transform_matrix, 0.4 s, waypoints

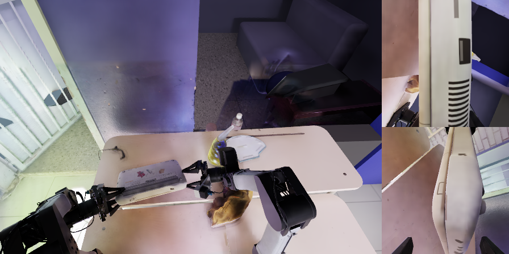R 301 -22 74, 5 96 -27, 47 21 86, 70. L 235 217 91, 49 -85 -21, 46 5 88, 40. Camera -92 -4 800, 68 -5 -73, -5 -100 2
right matrix: -0.880 0.473 0.051 0.301 0.170 0.213 0.962 -0.022 0.444 0.855 -0.268 0.074; gripper: 0.070
left matrix: 0.737 0.465 0.490 0.235 0.530 0.051 -0.846 0.217 -0.419 0.884 -0.208 0.091; gripper: 0.040

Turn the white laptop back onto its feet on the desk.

right matrix: -0.880 0.472 0.043 0.308 0.141 0.174 0.975 0.004 0.453 0.864 -0.220 0.074; gripper: 0.065
left matrix: 0.743 0.432 0.511 0.239 0.523 0.101 -0.846 0.217 -0.417 0.896 -0.151 0.101; gripper: 0.029
